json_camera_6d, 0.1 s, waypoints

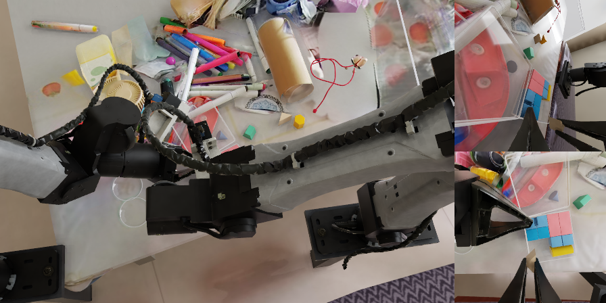R -20 67 669, -13 -1 99, 94 -31 12, 13. L -48 24 710, 83 8 54, 53 14 -84, 0. Camera 700, 0 -38 -93
{"right": {"position": [-0.020, 0.067, 0.669], "rotation": [-0.301, -0.952, -0.054, 0.945, -0.305, 0.121], "gripper": 0.013}, "left": {"position": [-0.048, 0.024, 0.710], "rotation": [0.144, -0.987, -0.072, 0.532, 0.139, -0.835], "gripper": 0.000}}

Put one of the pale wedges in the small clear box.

{"right": {"position": [-0.016, 0.070, 0.687], "rotation": [-0.289, -0.956, -0.043, 0.951, -0.292, 0.105], "gripper": 0.009}, "left": {"position": [-0.055, 0.030, 0.719], "rotation": [0.153, -0.988, -0.035, 0.566, 0.117, -0.816], "gripper": 0.000}}
